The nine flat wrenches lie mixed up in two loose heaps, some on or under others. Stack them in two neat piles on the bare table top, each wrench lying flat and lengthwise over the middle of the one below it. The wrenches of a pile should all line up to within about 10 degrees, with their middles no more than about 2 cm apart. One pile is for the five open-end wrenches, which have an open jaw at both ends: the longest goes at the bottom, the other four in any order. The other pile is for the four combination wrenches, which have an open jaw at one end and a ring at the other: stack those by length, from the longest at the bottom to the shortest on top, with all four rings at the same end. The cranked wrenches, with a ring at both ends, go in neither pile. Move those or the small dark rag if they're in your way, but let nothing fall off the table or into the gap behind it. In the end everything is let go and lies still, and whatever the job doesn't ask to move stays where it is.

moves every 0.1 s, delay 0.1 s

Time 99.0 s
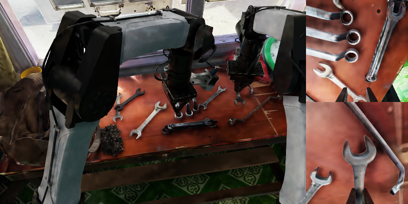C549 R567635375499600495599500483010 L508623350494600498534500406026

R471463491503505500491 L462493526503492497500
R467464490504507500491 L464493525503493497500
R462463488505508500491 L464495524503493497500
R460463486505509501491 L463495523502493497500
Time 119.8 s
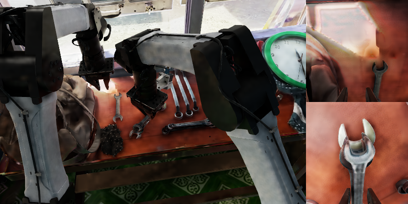C549 R492635350500600498579499439023 L455627376500600500600500509025

R500497500
R500497500
R501482500
R501467500
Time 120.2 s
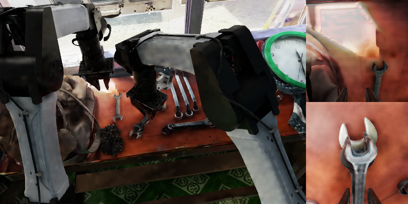C549 R492635350499600498579499439024 L455627376500600500600500509025

R501466501
R507466500
R515469498
R528469499
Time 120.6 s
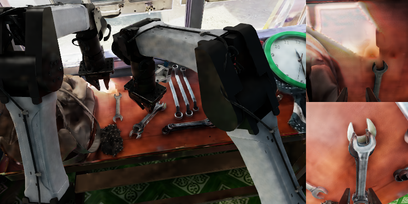C549 R492628351499600498579500439024 L455627376500600500600500509025

R537468504
R537472506
R541479504 L510501490
R542486502499498498500 L521501480
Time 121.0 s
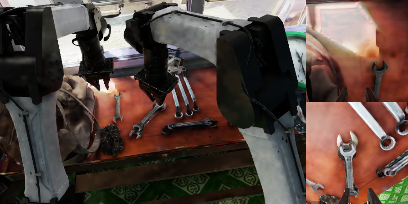C549 R500620353498600499578501437024 L455627376500600500600500509025

R543489501499497498500 L527500473
R546487503500497499500 L530494476
R548485504501497499500 L526489484505500499500
R545485504501496499500 L520492487505499499500
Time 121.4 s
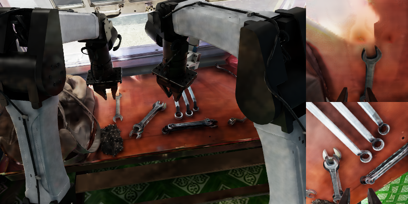C549 R513618354499600498577499437024 L462630368499600495600501507025

R545486505501496499500 L513503491504498499500
R546487504500496499500 L509512495504498499500
R545489502499496499500 L506516499504499499500
R546488502499496499500 L505509502504499499500
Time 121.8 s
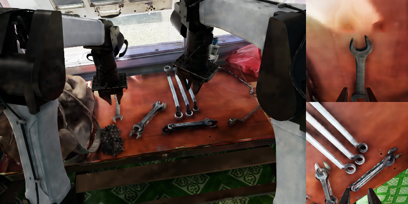C549 R526614356498600499577500436024 L465633365499600497600501509025

R546488501500496499500 L505502503503500499500
R544489500500496499500 L505499502
R543489500500496499500 L504498500
R540490500500495499500 L504498499
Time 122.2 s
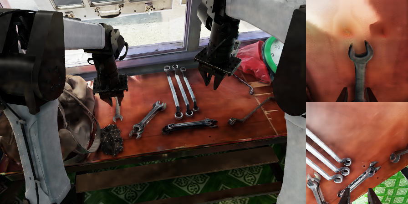C549 R541612359498600499577501436024 L465635366500600499600500509025

R535491500499495499500 L504498498
R530490500500496499500 L504498498
R520490500501496499500 L503498499
R517491502501496499500 L501501499
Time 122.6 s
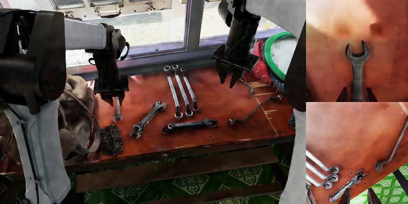C549 R550612359498600497577499437024 L466635365500600499600500509025

R516491503502497500500 L500502499
R517492503502498500500 L500504499
R516493503 L500504499
R514493503 L500504500
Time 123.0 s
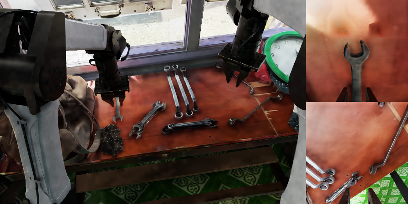C549 R554611359498600497578499437024 L466636365500600499600500509025

R511493503 L500503499
R510493503 L499506499
R509494503 L499509498
R507494502 L499508499
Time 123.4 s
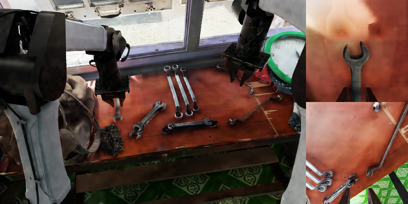C549 R557611359498600497578500438024 L466636365500600500600500509025

R506494502 L500506499
R505494502 L500504500
R505494502 L499504499
R505495502 L499504498
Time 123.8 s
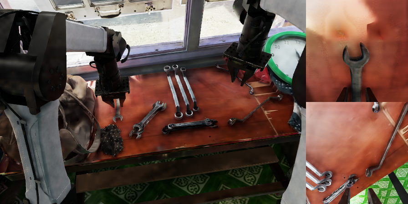C549 R557611359498600498579500438024 L466637366500600501600500509025

R504496501 L499504498
R502498500 L499504498
L499504498
L499504498
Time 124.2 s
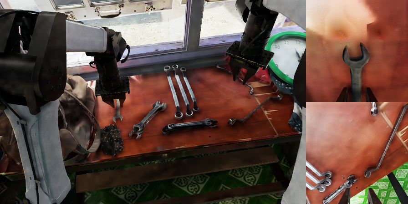C549 R558610360498600498579500439024 L466637366500600500600500509025

L499503499
hold
hold
hold
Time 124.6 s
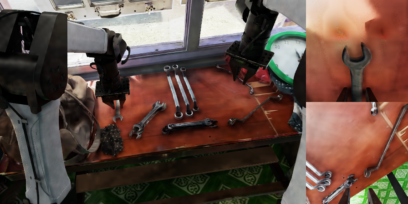C549 R558610360498600498579500439024 L466638365500600499600500509025

hold
L500500500501500500474
L501499500501500500474
L500500500501500500488
L499500500501500500488
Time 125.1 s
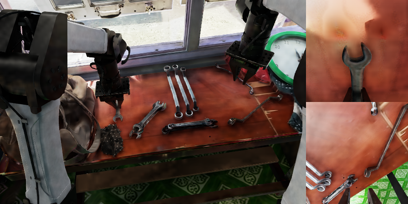C549 R558610360498600498579500439024 L466638365500600499600500509012

L500500500500500500488
L500487499
L500474499
L502461499
L505449499
L514452496503508500490
L522460489502516500490
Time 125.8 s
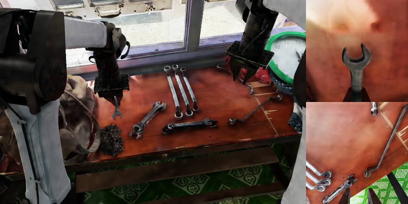C549 R558610360498600498579500439024 L467630365500600498600500508012

L530472483501523500490
L533479481501526500490
L533481483502528499490
L533482483502528499490
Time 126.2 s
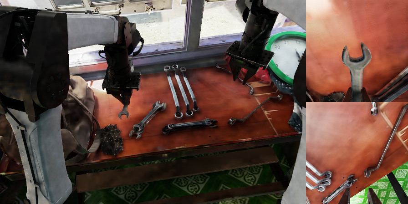C549 R558610360498600498579500439024 L476627360499600497599500487012

L532485482502528499490
L531488481502527499490
L521488486502520499490
L517489490502520499490
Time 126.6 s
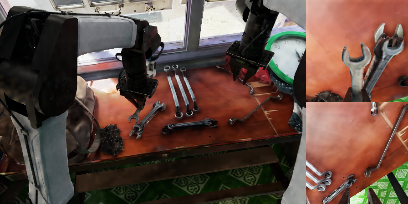C549 R558610360498600498579500439024 L488627353499600497591500458013

L516490493503521499490
L512490496503517499490
L508496498503513499490
L504500501503509498490
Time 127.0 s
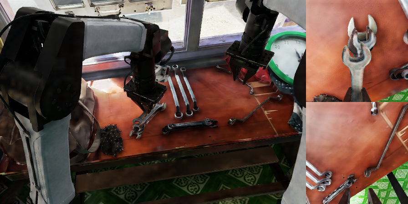C549 R558610360498600498579500439024 L492627351498600497584500445013

L502503502503507498490
L502500503503505498490
L503496505503504498490
L503493505503502499490
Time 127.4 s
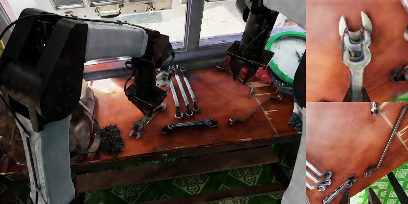C549 R558610360498600498579500439024 L492630350498600497580499440013

L502493505503502499490
L502493504
L502493504
L501493503
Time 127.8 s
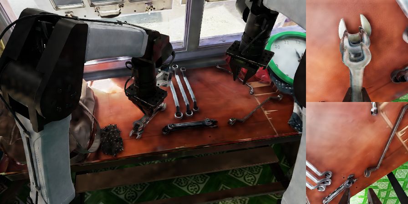C549 R558610360498600498579500439024 L492630350499600498579499439013

L502496503
L502499503
L502501503
L501504502
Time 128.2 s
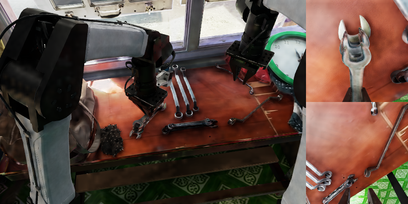C549 R558610360498600498579500439024 L492630351499600499579500439013

L500507500
L500507499
L500504499
L500502500
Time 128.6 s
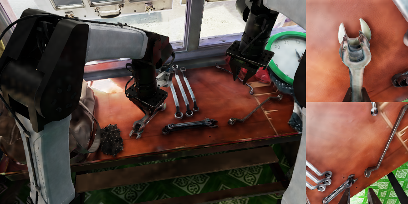C549 R558610360498600498579500439024 L492631351500600500579500439013

L499502499
L499502499
L499502499
L499502498
L499502498
L499501499
hold
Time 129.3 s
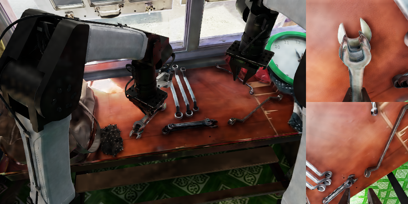C549 R558610360498600498579500439024 L492632351500600499579500438013

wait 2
L500500500500499500514
L500500500500500500513
L500500500500500500511
hold
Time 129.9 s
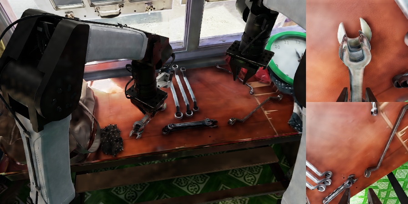C549 R558610360498600498579500439024 L492632351500600499579500438025

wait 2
L500484500
L500468500
L495459503
L490455504
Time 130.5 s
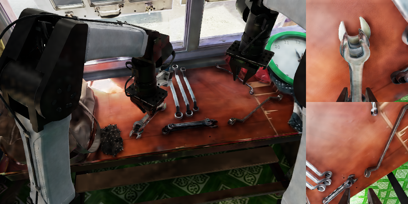C549 R558610360498600498579500439024 L492628351500600499579500438025

L473459505
L457464508
L451471510
L456475509
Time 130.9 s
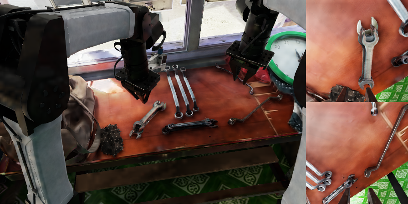C549 R558610360498600498579500439024 L483616355500600501580500440025

L466480506
L474482504499503500500
L481485503
L484487503
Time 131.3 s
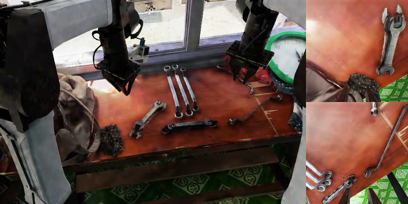C549 R558610360498600498579500439024 L475612357499600499580500440025

L486489503
L486490503
L487491504
L488491504
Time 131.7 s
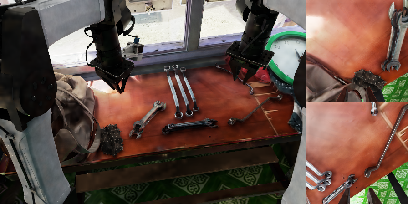C549 R558610360498600498579500439024 L470611358499600499579500439025

L489491504
L489491504
L491492503
L494492503
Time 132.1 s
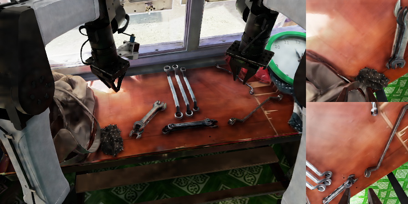C549 R558610360498600498579500439024 L467610359499600499579500438025

L496494501
L497494501
L497495501
L497495501
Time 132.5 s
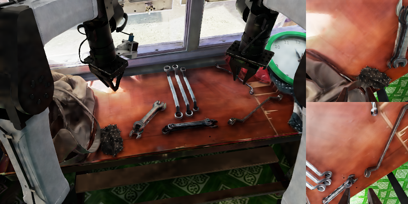C549 R558610360498600498579500439024 L467610360499600499578500438025

L497495501
L499496501
L500497500
hold
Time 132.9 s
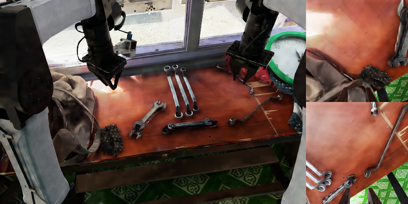C549 R558610360498600498579500439024 L466609360499600500579500438025

hold
hold
hold
hold
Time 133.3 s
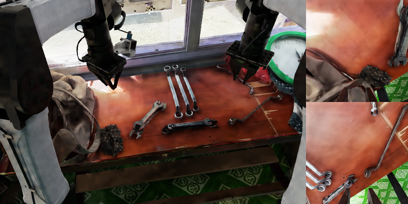C549 R558610360498600498579500439024 L466608360499600499579500438025

hold
hold
hold
hold
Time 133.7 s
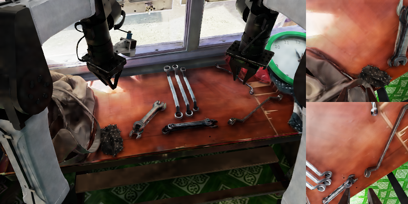C549 R558610360498600498579500439024 L466608360499600500579500438025

hold
hold
hold
hold
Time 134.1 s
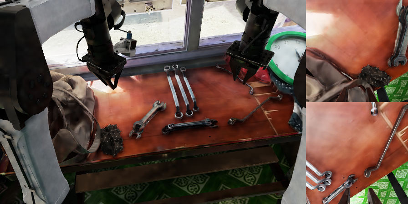C549 R558610360498600498579500439024 L466608360499600500579500438025

done
